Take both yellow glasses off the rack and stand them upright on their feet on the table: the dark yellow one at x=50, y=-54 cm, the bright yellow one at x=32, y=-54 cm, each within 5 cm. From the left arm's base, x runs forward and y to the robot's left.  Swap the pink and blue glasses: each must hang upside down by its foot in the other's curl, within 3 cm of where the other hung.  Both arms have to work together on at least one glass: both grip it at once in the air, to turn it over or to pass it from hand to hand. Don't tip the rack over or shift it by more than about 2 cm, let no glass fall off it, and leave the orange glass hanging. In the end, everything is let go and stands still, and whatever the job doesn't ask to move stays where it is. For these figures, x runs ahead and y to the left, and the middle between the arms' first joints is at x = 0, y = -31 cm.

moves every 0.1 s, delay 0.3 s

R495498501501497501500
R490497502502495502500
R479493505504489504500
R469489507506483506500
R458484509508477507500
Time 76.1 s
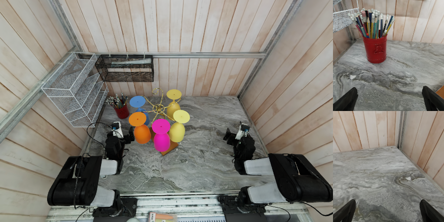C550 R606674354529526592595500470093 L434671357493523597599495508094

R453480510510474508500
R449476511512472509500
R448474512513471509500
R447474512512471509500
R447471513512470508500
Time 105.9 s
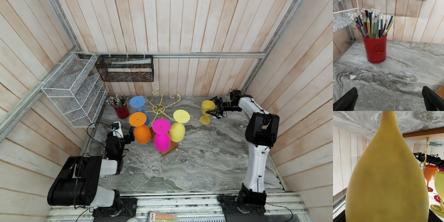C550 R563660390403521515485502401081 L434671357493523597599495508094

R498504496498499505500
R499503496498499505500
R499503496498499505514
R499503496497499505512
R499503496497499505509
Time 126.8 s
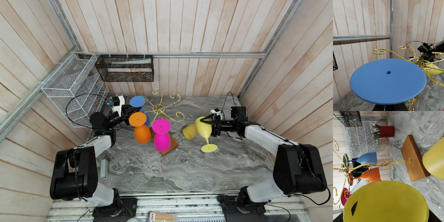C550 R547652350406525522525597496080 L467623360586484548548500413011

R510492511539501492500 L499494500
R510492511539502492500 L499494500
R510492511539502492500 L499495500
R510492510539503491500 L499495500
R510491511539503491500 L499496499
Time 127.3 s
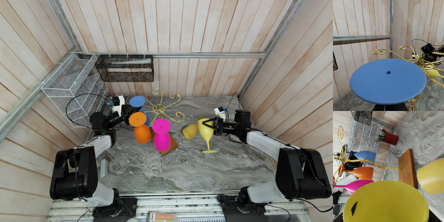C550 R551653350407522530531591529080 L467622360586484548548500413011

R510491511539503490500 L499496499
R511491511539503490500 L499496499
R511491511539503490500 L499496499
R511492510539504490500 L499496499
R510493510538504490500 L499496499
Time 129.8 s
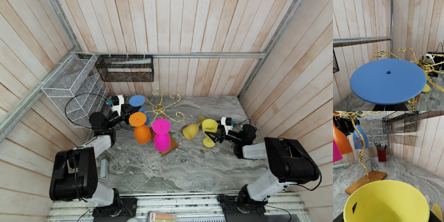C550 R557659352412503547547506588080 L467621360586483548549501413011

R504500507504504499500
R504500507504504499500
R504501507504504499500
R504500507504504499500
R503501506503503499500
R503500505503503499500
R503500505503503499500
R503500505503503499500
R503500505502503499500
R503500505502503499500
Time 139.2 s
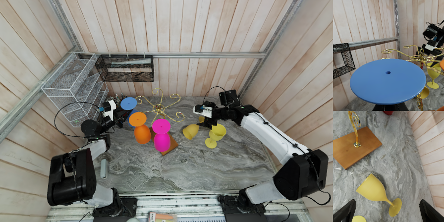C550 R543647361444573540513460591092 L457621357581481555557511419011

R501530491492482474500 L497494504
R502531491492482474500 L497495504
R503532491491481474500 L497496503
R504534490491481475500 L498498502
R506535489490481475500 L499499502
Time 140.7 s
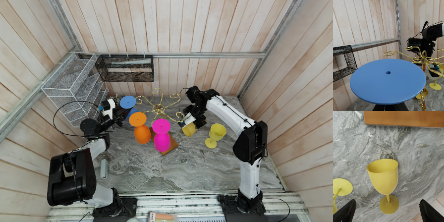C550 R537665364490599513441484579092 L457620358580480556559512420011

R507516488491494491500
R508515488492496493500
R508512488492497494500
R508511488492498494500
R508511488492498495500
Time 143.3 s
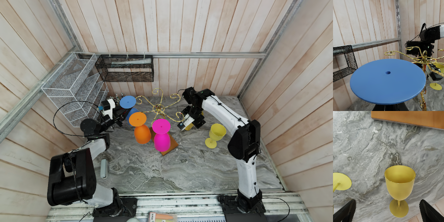C550 R537668364496599511435489575092 L457620358580480556559512420011

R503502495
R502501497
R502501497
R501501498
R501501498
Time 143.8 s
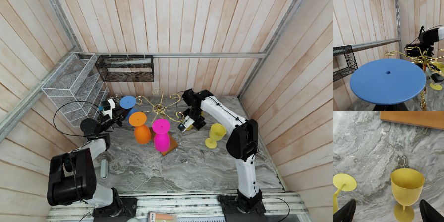C550 R538670362499600506434495575092 L457620358580480556559512420011

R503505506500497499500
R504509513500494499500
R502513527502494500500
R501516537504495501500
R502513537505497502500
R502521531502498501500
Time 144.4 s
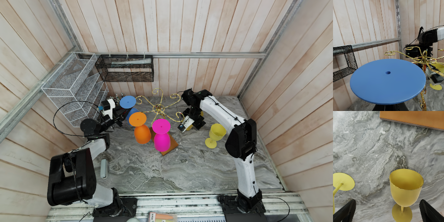C550 R537672365499600506431495572092 L457620358580480556559512420011

R500528526
R499524517
R501527509497499499500
R501524507497500499500
R501524507497500499500
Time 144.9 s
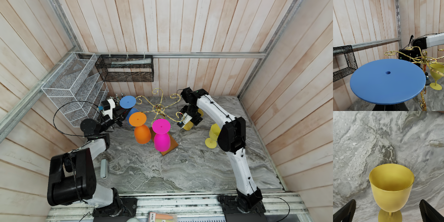C550 R537681376499600508429493570092 L457620358580480556559512420011

R503527504496500499500
R504525502496500499500
R504522502497501499500
R502510503
R499500503501501501500
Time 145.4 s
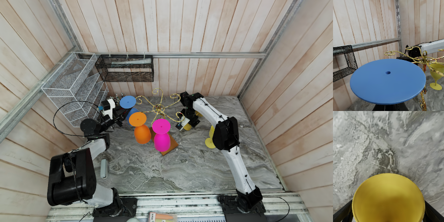C550 R536691377501600504428498569092 L457620358580480556559512420011

R499496503
R501496501
R502496501501501501495
R503496501500501501495
R503496501500501501490
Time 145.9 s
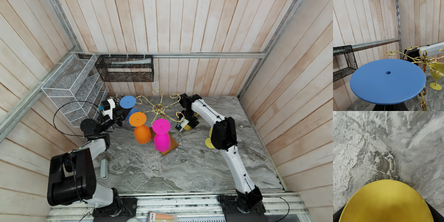C550 R536694378501600503428499569092 L457620358580480556559512420011

R503496500500501501490
R502496500500501501490
R502496500500501501490
R502496500500501501495
R502496500500501501495
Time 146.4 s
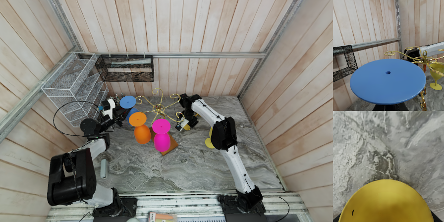C550 R536694378501600504428498569081 L457620358580480556559512420011

R502488499501501501495
R502480499502501501505
R503466499504501503500
R505452499506501504500
R506446500508501504500
R506447501508501505500
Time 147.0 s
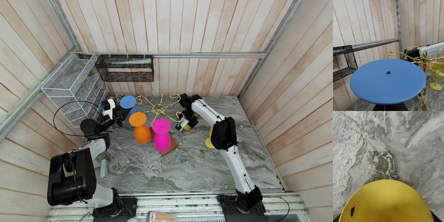C550 R536694378501600503428499569080 L457620358580480556559512420011

R506463500505501503500
R505479498
R504489497
R503489499
R502489500
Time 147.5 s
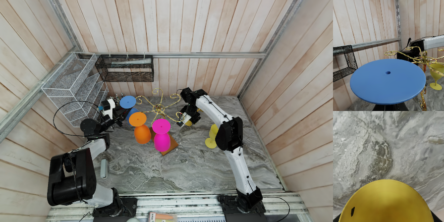C550 R537681378498599510429491569080 L457620358580480556559512420011

R502489500
R502489501
R502489501
R502489501
R502489501
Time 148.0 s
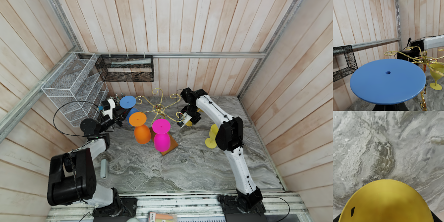C550 R537681378498600509429492570080 L457620358580480556559512420011

R502489501
R502489501
R502489501
R502489501
R501489501
R501490500
R500490500
R499492500
R499494500
R499495500
R499495500
R499495500
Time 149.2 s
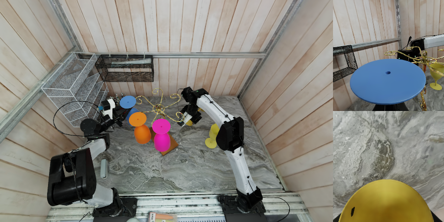C550 R538680378498599510429491570080 L457620358580480556559512420011

R499495500
R499495500
R499495500
R500493501502502503500
R501491503502505505500
R503486506503510510500
R503483510505515514500
R504482511505519517500
R502480514506521519500
R499478517506521521500
R498479517506521522500
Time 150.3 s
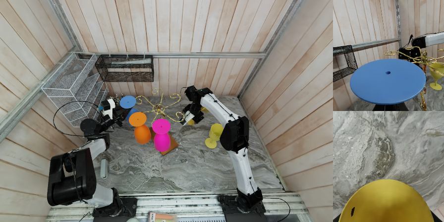C550 R542676378492599512438486577080 L457620358580480556559512420011

R497479517505521523500
R498479517505520524500
R497478518506520525500
R497478518506520526500
R497477518506519527500
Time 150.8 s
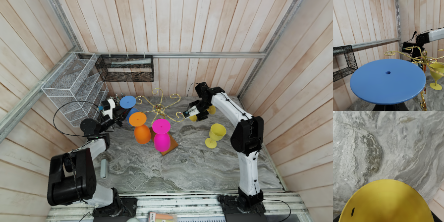C550 R546670382476595521464471589080 L457620358580480556559512420011

R497477519506518528500
R498477519506517528500
R499477519507516529500
R499477518507515529500
R499476518507515530500
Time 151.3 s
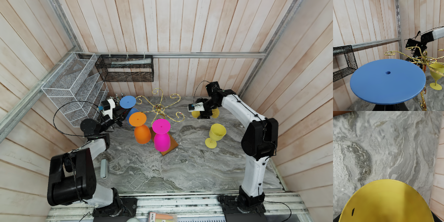C550 R550666384459586531496464593080 L457620358580480556559512420011

R499474518507513531500
R500474518508512532500
R502473517508511532500
R503473516508509532500
R504472515508507533500
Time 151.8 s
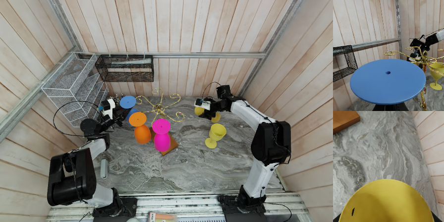C550 R555664386445572543526466590080 L457620358580480556559512420011

R505471514509505533500
R507471512508503534500
R508470511509501534500
R509470509508498534500
R508475507507495532500
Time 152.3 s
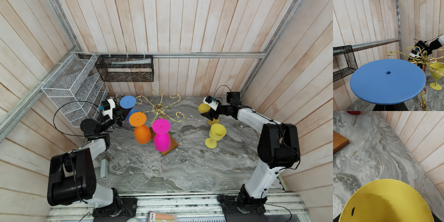C550 R561663388432551553550479584080 L457620358580480556559512420011

R503481506506493524500
R499494503504491520500
R497502501502490517500
R498507499501489516500
R500508499501491513500
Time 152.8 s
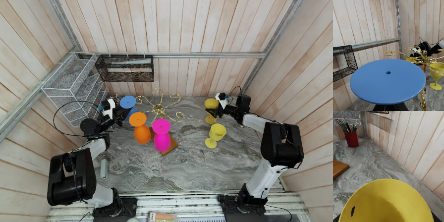C550 R567656391421524557557492582080 L457620358580480556559512420011

R499508498501491511500
R496508497502491509500
R495510498502491508500
R496511498501493505500
R497508498501495504500
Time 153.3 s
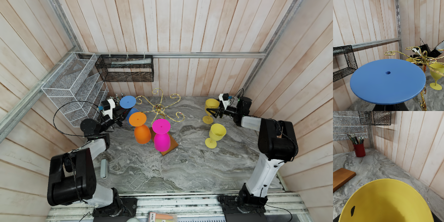C550 R568657392415513551551501586080 L457620358580480556559512420011

R498505499502496502500
R499504500502497502500
R499506500501497502500
R499507500501498501500
R499507500
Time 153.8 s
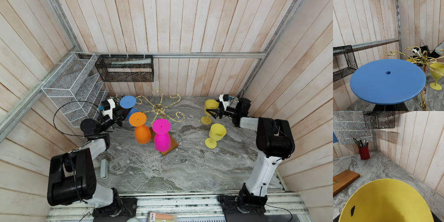C550 R567658391412510547548503588080 L457620358580480556559512420011

R499507500
R499507500
R499507500
R499507500
R499507500
R499506501
R499503500
hold
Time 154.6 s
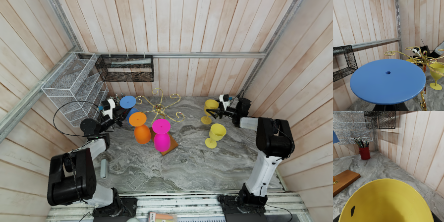C550 R567659391412509547547503588080 L457620358580480556559512420011

hold
hold
hold
hold
R500503500501499500500
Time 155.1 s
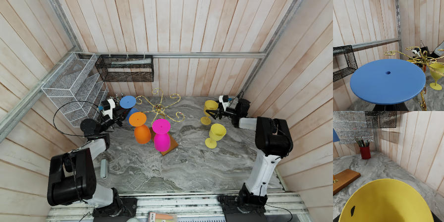C550 R567660391412508546546503589080 L457620358580480556559512420011

R500507500
R500511500502500500500
R500513500502500499500
R501513500
R501513499503500499500
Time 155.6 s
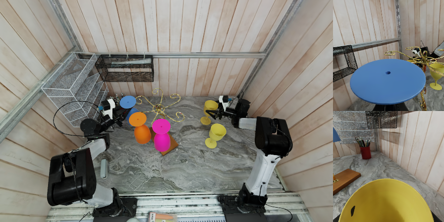C550 R566661391411508545546502589080 L457620358580480556559512420011

R501510499
R501507499
R501504499
R501504499
R501504499500501499514
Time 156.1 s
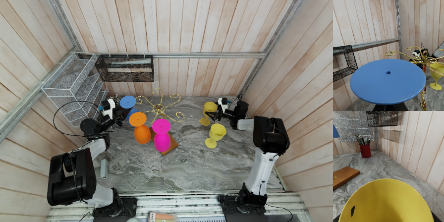C550 R566665391411507545545500589080 L457620358580480556559512420011

R501504499500500499513
R501504499500500499509
R501504499
R501504500
R501504500
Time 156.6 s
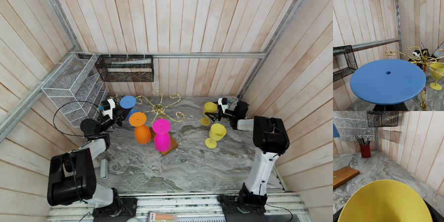C550 R566664391411507545545499589092 L457620358580480556559512420011

R501504500
R501504500
R501496500
R500488500
R500467500499501500500
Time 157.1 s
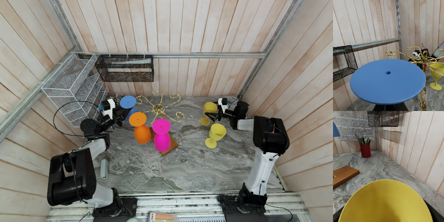C550 R567664391411507545545498589092 L457620358580480556559512420011

R500446500
R498424496503502500500
R495411491505502500500
R489431478503501500500
R484457469
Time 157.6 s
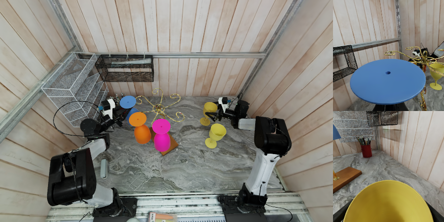C550 R567658390411508545545502589092 L457620358580480556559512420011

R480480463497501501500
R477493460496501502500
R478493461
R479488461501501501500
R486483475504502501500
